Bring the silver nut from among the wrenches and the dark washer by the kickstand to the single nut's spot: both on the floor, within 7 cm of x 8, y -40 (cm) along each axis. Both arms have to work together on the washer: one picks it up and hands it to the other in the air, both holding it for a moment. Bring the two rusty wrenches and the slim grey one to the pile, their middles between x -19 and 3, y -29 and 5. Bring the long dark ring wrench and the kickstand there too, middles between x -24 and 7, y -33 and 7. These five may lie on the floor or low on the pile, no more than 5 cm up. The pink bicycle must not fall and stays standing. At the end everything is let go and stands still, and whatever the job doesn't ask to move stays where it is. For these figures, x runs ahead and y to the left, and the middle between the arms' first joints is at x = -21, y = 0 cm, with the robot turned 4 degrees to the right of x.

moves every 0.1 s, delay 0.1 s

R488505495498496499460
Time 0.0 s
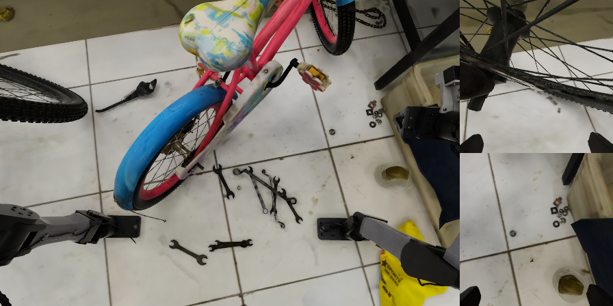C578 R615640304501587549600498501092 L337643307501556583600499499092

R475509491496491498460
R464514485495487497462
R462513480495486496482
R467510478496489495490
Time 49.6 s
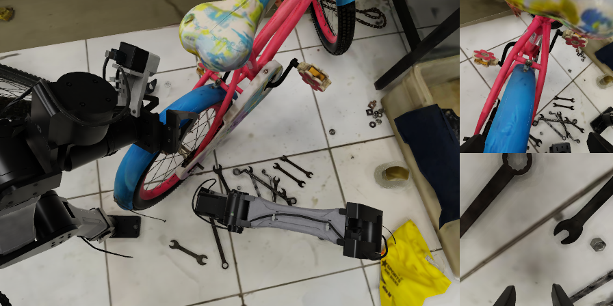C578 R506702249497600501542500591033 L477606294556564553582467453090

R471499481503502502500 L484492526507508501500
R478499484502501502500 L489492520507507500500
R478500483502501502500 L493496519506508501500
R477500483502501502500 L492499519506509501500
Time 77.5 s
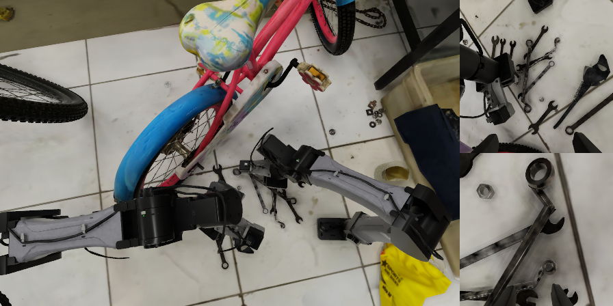C578 R532705276475597498504503600032 L507648252554584506462531413066

R471494494502488503500 L477467520498490496500
R466495490503486504500 L477462525498488495500
R473495493502489503500 L480469518498491496500
R475495494502489503500 L478470516498491495500
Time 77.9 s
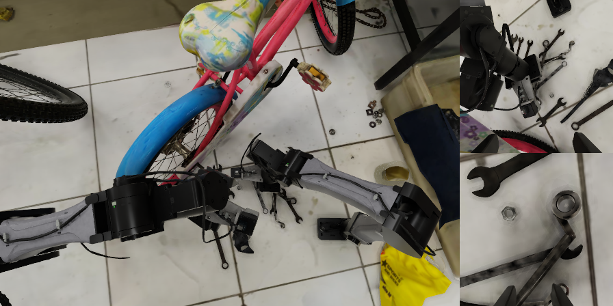C578 R526706272475597495494504600032 L503638259558580511473533410066

R472495496503489504500 L476469517498491495500
R468495493503488504500 L473464523497489494500
R474495494502490504500 L478470518498491495500
R475495496502491505500 L476473517498491495500
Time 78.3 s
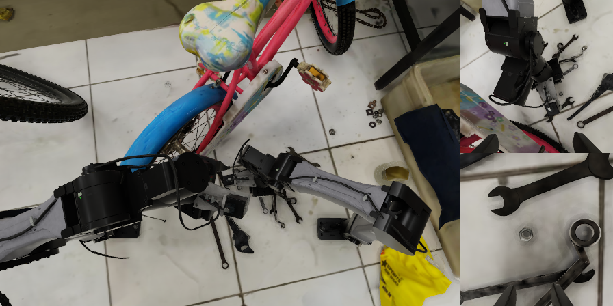C578 R520706269475597493485504599032 L499628265563576516484533407066

R476495497503491505500 L475475517497491495500
R473495496503490505500 L472469523497488493500
R475495497503492505500 L477473518498491494500
R480494501502494504500 L477476516497491494500
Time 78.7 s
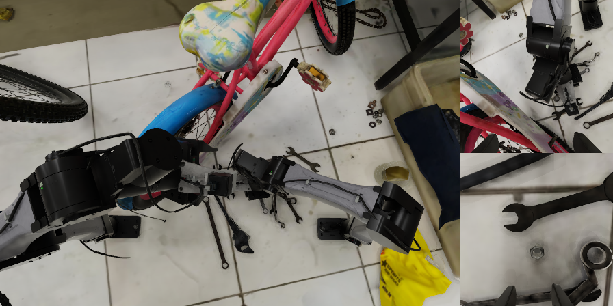C578 R516707266475596491478503597032 L493618273567571523497533406066

R485493504502496504500 L475478518497490495500
R486493505502497504500 L471474525497488493500
R488493504502497503500 L477480519497491495500
R488494504502497503500 L478486520496491496500
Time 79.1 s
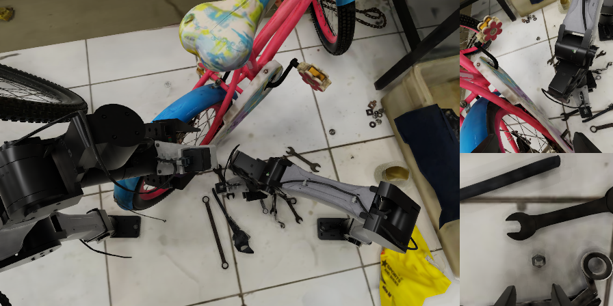C578 R514707266474596491477503597032 L486609280570565530511532406066

R490495503502498503500 L478489522495490496500
R495498501 L475488530494488495500
R498500500 L482494523495491497500
L483498524494491497500
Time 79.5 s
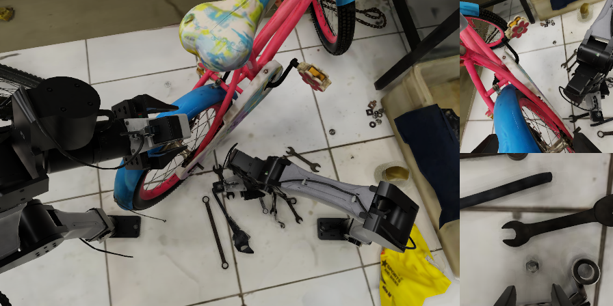C578 R512706267472596492475501597032 L478603288571560538524530408066

L481501526493490497500
L475498534493488496500
L481500527494491497500
L483506526493492498500
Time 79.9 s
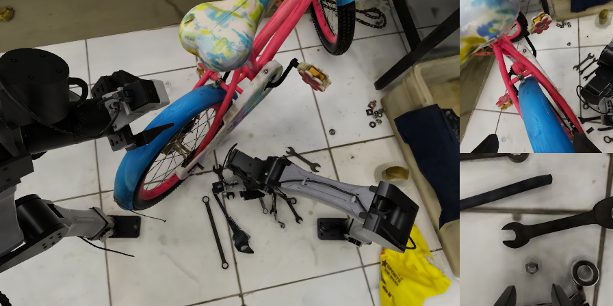C578 R512706267472596492475501597032 L471600297568558544536526410066

L482512527491491499500
L477514535491489499500
L483512529492491500500
L486517527491492500500
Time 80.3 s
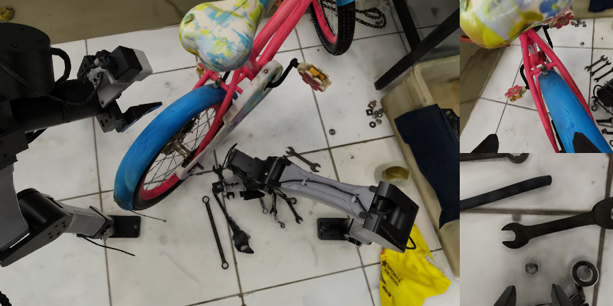C578 R512706267471595492475501597032 L465603306564560548546520414066

L485521528490492501500
L480527533489490502500
L485525528490492502500
L488530528489493503500
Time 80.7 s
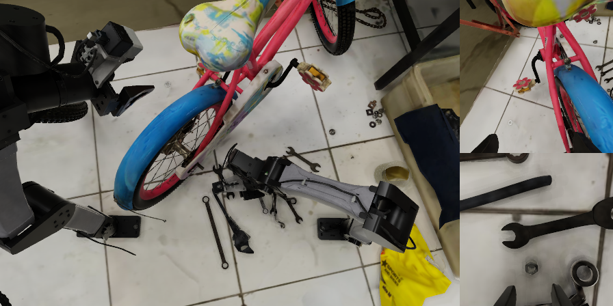C578 R512706267471595492475501597032 L460605313560562550553516417066

L488534529488493503500
L485540534486491504500
L488535528488493503500
L490537528488494504500
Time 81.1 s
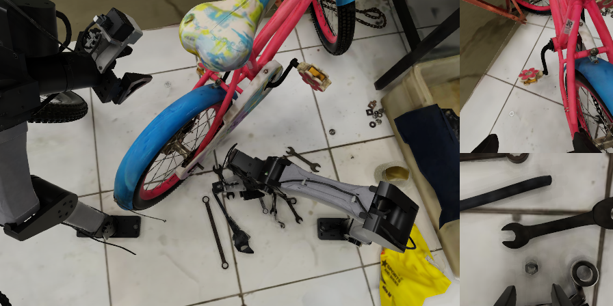C578 R512706267471595492475501597032 L457612321555567549558511420066

L489538528488493504500
L488542532487492505500
L489537527489493505500
L489539526489493506500
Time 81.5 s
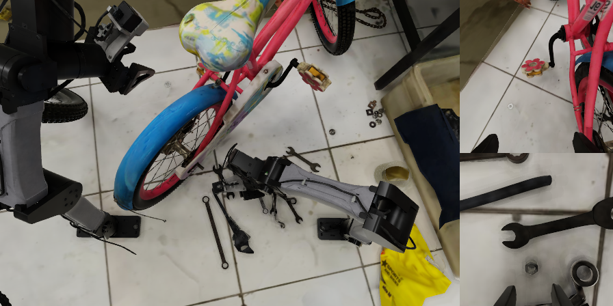C578 R512706267471595492475501597032 L455621328551573545562506422066

L487539525489492506500
L485544529488490507500
L485539525490491507500
L486542525490491508500
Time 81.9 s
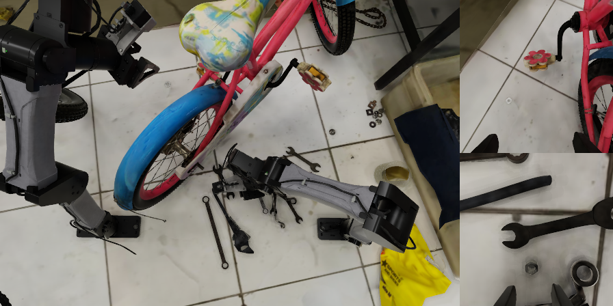C578 R512706267471595492475501597032 L455630334546579541565501424066

L485542524491491508500
L485548528489490509500
L486544526490492508500
L486546527491491508500
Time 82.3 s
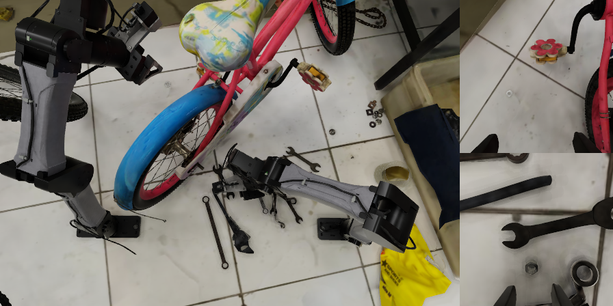C578 R512706267471595492475501597032 L454640340540584537569498428066

L485543524492491508500
L485544525492491508500
L486540523493492507500
L486546524492492508500
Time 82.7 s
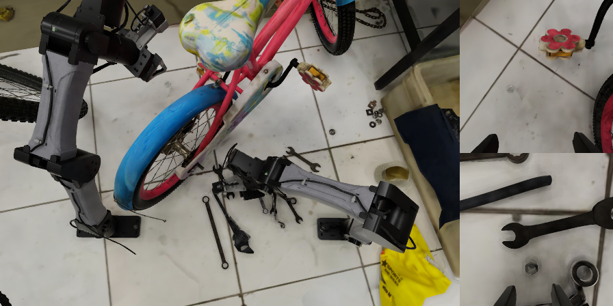C578 R512706267471595492475501597032 L453650345534588532573496432066

L485544524493491508500
L485548525492491508500
L486541522493492507500
L485543521494492508500
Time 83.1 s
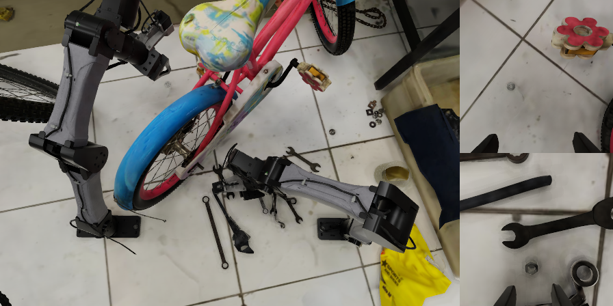C578 R512706267471595492475501597032 L453662350529592527577495436066

L484542519494491508500
L484546520494491508500
L485544517493492508500
L484548517493492508500
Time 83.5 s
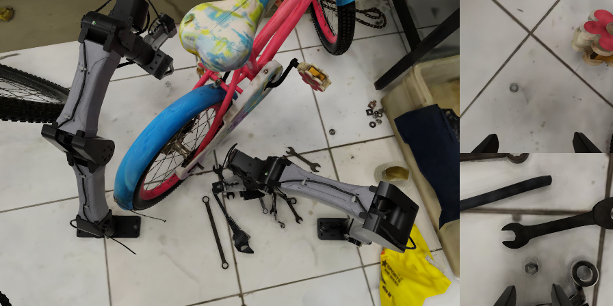C578 R512706267471595492475501597032 L452671354524594524580495440066

L483548517493492508500
L482550517493491508500
L483543514494492507500
L482545512494492508500
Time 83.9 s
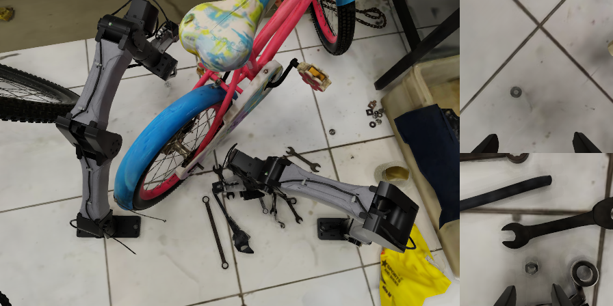C578 R512706267471595492475501597032 L452683358519596519583495445066

L482542511495493508500
L483543511495493508500
L483546509493493508500
L483537507494494507500
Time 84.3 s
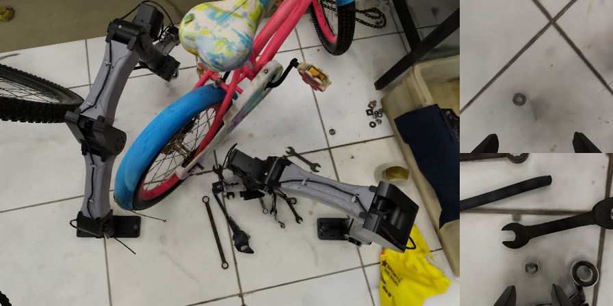C578 R512706267471595492475501597032 L451693361514598516586496449066

L483530505495495506500
L482524501495495506500
L482523501496495506500
L483526501495496506500
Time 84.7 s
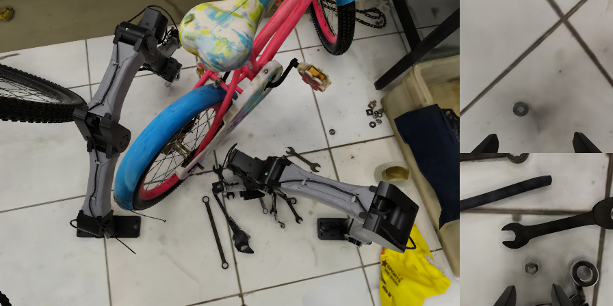C578 R512706267471595492475501597032 L451697362513598516587496451066

L483528501495496507500
L483530500494496507500
L483528501495496507500
L483525501496496506500
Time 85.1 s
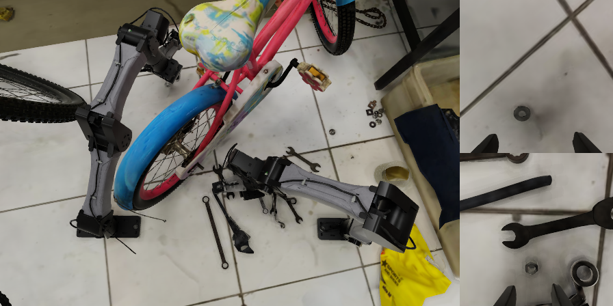C578 R512706267471595492475501597032 L450701363511598514588497453066

L484520500496497506500
L484518500496497505500
L484517499496497505500
L484517497495497505500
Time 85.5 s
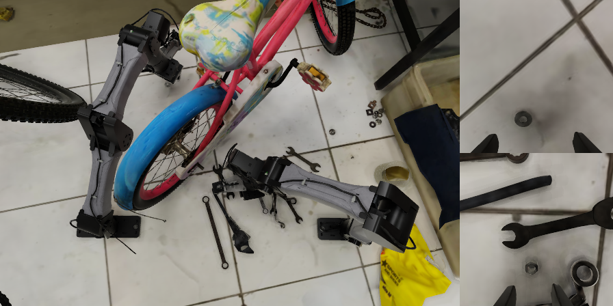C578 R512706267471595492475501597032 L450702364511598515588497453066

L484517497495497505500
L484517497495497505500
L485516496495498505500
L489510495496499504500
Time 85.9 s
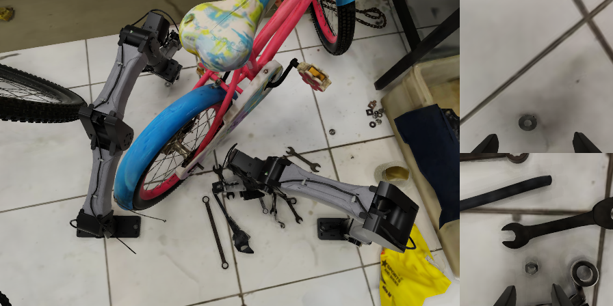C578 R512706267471595492475501597032 L448705364509599514589499455066

L495503496498500503500
L499498497
L501497498
L502498498
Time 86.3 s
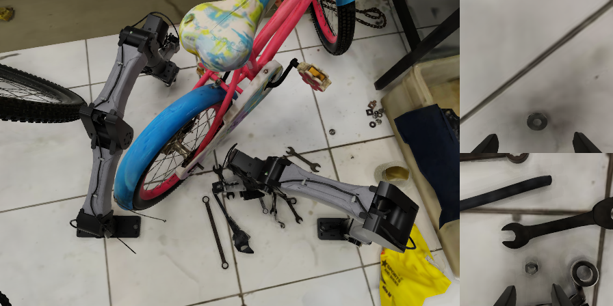C578 R512706267471595492475501597032 L446707364505599512590500456066

L503497499
L502498499
L501498499
L501498500
L501498500
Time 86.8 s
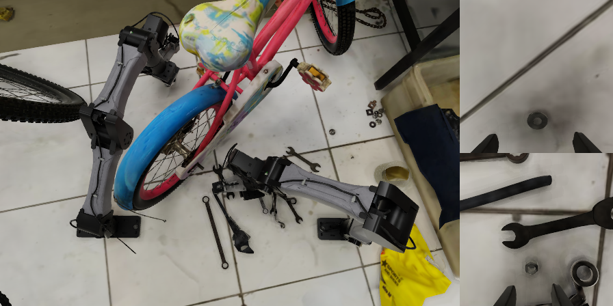C578 R512706267471595492475501597032 L445707363505599511590500456066

L501497501
L500497501
R497509498500503500500 L500501500501500499474
R496516496500506500500 L500505499501500499474
R495516496500506500500 L501503500501500499484
R495516499501505500500 L504496508506500498500
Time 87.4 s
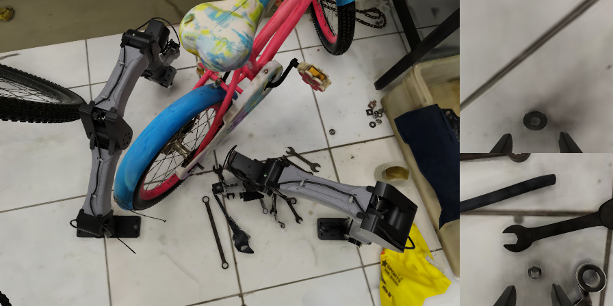C578 R512708266472596491476502597032 L444712360503600505590500456042

R495513504502504501500 L505492511508500497500
R496512505502503501500 L503493509507500497500
R497510505502502501500 L503493510507500497500
R497507504 L504492511507500497500
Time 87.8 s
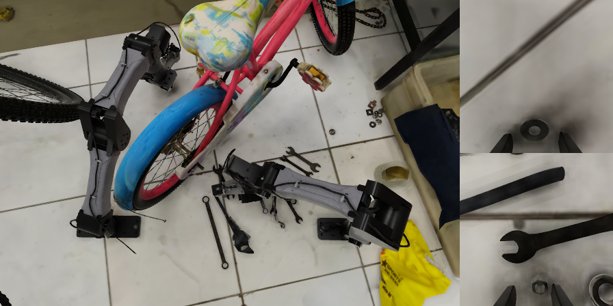C578 R511712265472596492478502598032 L444715360503600505590500456041

R497505504 L505495510506500498500
R497504504 L505496509505500498500
R498503504 L504498508505500498500
R498502504 L502500507504500498500
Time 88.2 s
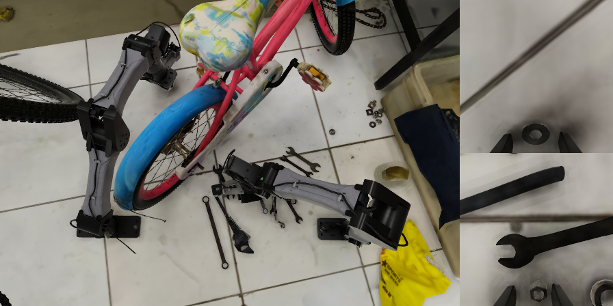C578 R511714265471596492478502598032 L444715361504600508590500456041

R499502503 L502501506504500498500
R499502503 L503501506503500498500
R499502503 L503501506503500498500
R500501502 L503501506503500498500
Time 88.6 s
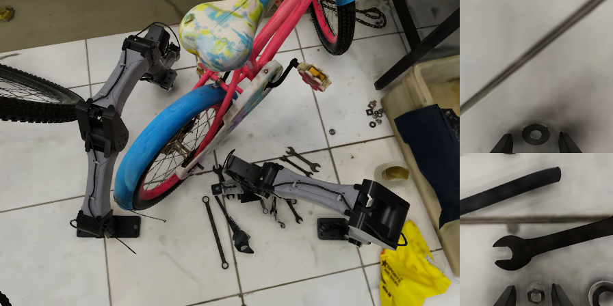C578 R511714266471596493479501598032 L444715361504600509590500456041

L503501506503500499500
L504501506503500499500
L503501505
L501501504
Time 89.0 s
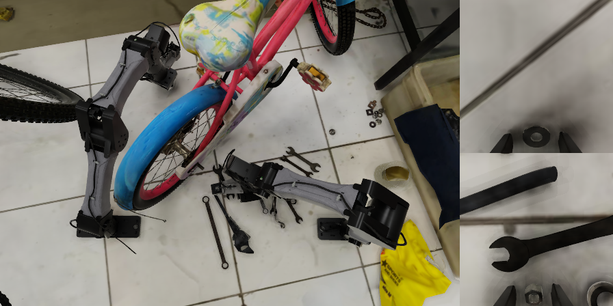C578 R511714266471596494480500598032 L445715362505599511590500456041

L501502502
L501502501
hold
L500502498
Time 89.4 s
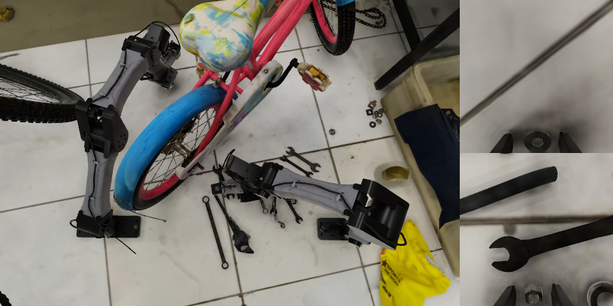C578 R511714266471596494480500598032 L445715363505599512590501456041

L500502498
L499501498
L499502498
L500502498
L500501498
L500501498
R500500500500500500495 L500501498499500500495
R500500500500500500495 L499501498499500500495
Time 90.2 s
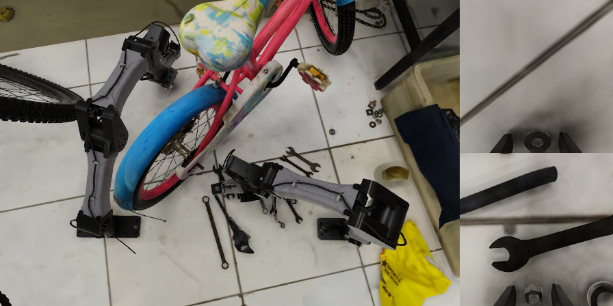C578 R511714266471596494480500598031 L445715363505599512590500456040

R500500500500500500490 L499501498499500500490
R501500499499500500490 L499501499499500500490
R501500499499500500490 L498501499499500501490
R501500498499500500490 L498501499499500501490
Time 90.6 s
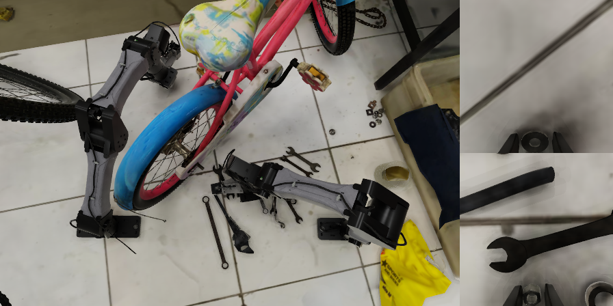C578 R510714267471596495480500598019 L446715362506599512590500456029

R501500499499500500491 L499501500500500501490
R501500499499500500493 L499501501500500501490
R501500499499500500495 L499501501500500501490
R501500499499500500495 L499501501500500500495
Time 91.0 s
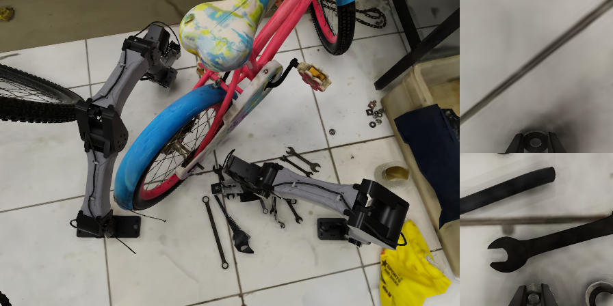C578 R510714267471596494480500598014 L445715362506599512590500456022

R501500499499500500505 L499501501500500500495
R501490498 L499492500500500500495
R501480498 L500484500500500500505
R500470499 L500478500
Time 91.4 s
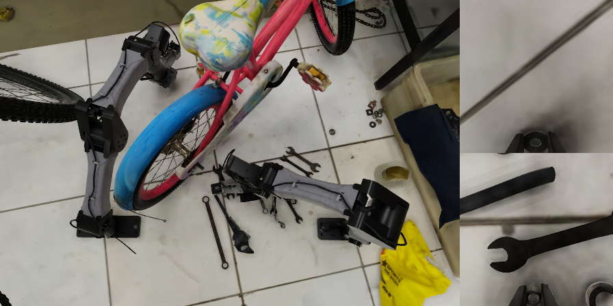C578 R511714266471596494480500598014 L445714362506599512590500456022

R499461499 L501475500
R494461501 L500484497
R491466503501500504500 L500495495497500501500
R492474503501500504500 L499502493496500501500
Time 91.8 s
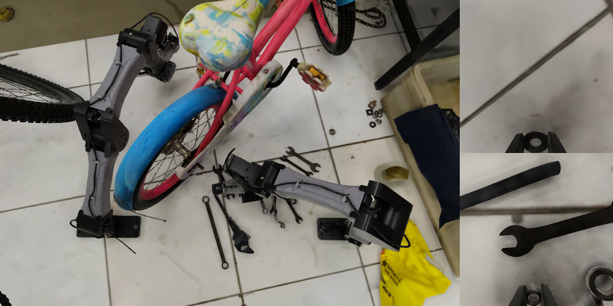C578 R512710266474596493480502598014 L446707364506599515590501456022

R493479502501500504500 L499503495497500500500
R491479503501500505500 L500501496
R490479504502500505500 L501499498
R490480503502500505500 L501499498
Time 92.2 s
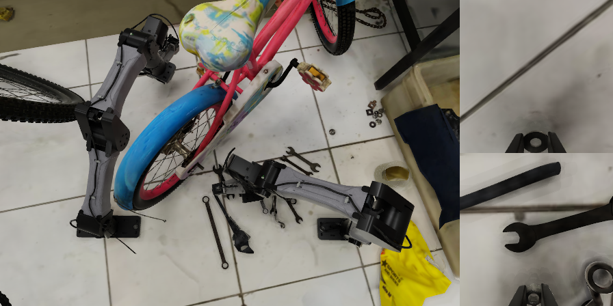C578 R513709266475596492480502598014 L445708363505599513590501456022

R493486502501500504500 L501499498
R497494501 L501499498
L501499499
R500502499
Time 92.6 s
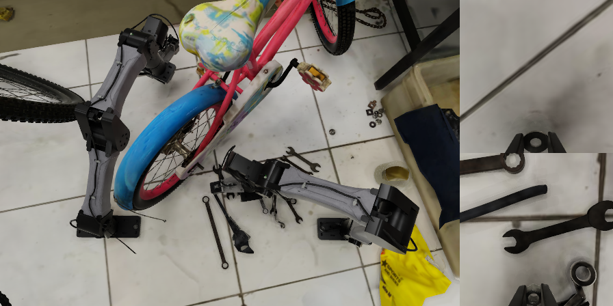C578 R510704267471595494480500598014 L445708363505599512590501456022

hold
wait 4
R509499506 L506485495500499497500
R520497512 L511472491501498493500
R529496517 L515459488502496490500
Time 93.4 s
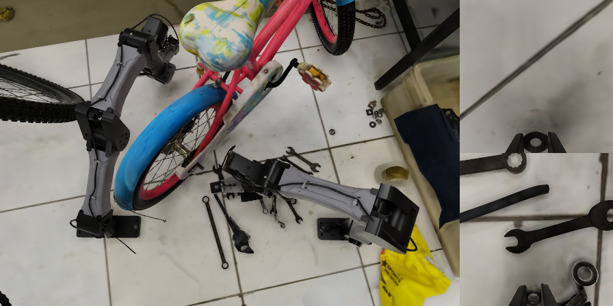C578 R511704267470595494480501598014 L445708362505599511590500457022

R538496519 L518445488504495487500
R541498515499497498500 L521434490507495486500
R542502512499495497500 L523432488507495485500
R543504511498495497500 L523437484506495485500
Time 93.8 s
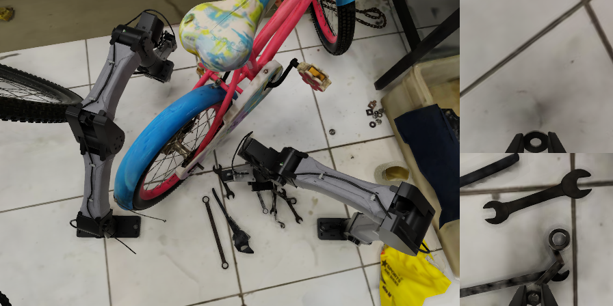C578 R519701275469595495484499599014 L448698359513598512592493461022

R544505510498494497500 L524442482504495485500
R534505504498495497500 L520456487503497488500
R533506503498494497500 L521455488504497487500
R535508504498494497500 L521452486504496487500
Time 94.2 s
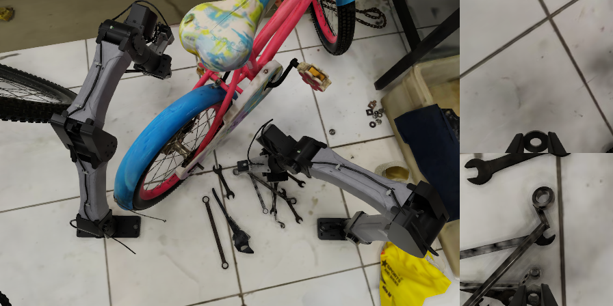C578 R529700280469595495483500599014 L452685355523596515592484465022

R542509507498495497500 L522443483506496485500
R535508504498496498500 L519448486506497487500
R533507501498495498500 L519447485506497487500
R534508501498495498500 L520449485506497486500
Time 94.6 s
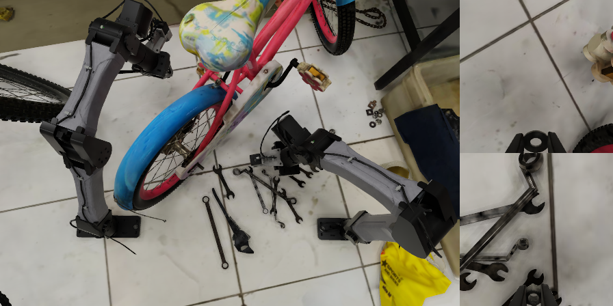C578 R539701285470595495483500599014 L455675350531594517592475469022

R540509503498495498500 L522447481505497485500
R534509500498496498500 L519454484505498488500
R533508499498495498500 L519450485507498487500
R533508499497494499500 L519449483506497486500
